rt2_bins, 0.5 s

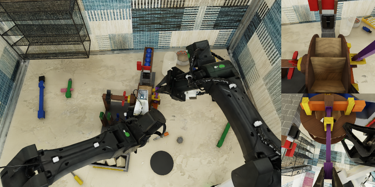R 358 -122 247, 22 69 -69, -98 16 -15, 13. L 335 -65 146, 81 -13 -57, -17 -99 -1, 58. Camera 19 -46 827, 49 -2 -87, -5 -100 -1

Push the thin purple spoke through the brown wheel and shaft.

0 128 128 126 128 128 128 255 128 128 128 128 128 128 209
